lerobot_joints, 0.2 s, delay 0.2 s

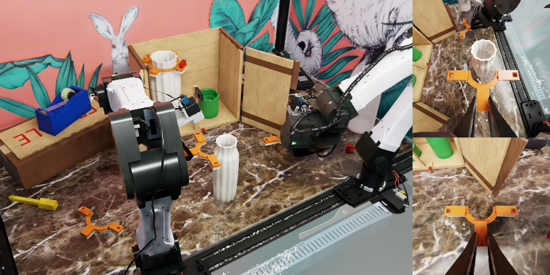R joints 71 68 31 -47 44 81, 169 -177 69, 68 -15 -72, -21 -98 1, 20. L joints -11 76 61 -74 44 88, 184 142 171, -13 -69 -71, -98 17 1, 20. Camera -474 480 797, 67 -40 -62, -51 -86 0
{"right_j1.pos": 71.0, "right_j2.pos": 67.5, "right_j3.pos": 31.3, "right_j4.pos": -47.5, "right_j5.pos": 44.3, "right_j6.pos": 80.5, "right_grip.pos": 20, "left_j1.pos": -11.2, "left_j2.pos": 76.1, "left_j3.pos": 61.3, "left_j4.pos": -73.8, "left_j5.pos": 44.4, "left_j6.pos": 87.6, "left_grip.pos": 20}

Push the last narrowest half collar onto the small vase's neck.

{"right_j1.pos": 68.5, "right_j2.pos": 60.7, "right_j3.pos": 30.3, "right_j4.pos": -44.8, "right_j5.pos": 38.4, "right_j6.pos": 61.8, "right_grip.pos": 8, "left_j1.pos": -11.2, "left_j2.pos": 76.1, "left_j3.pos": 61.3, "left_j4.pos": -73.8, "left_j5.pos": 44.4, "left_j6.pos": 87.6, "left_grip.pos": 8}
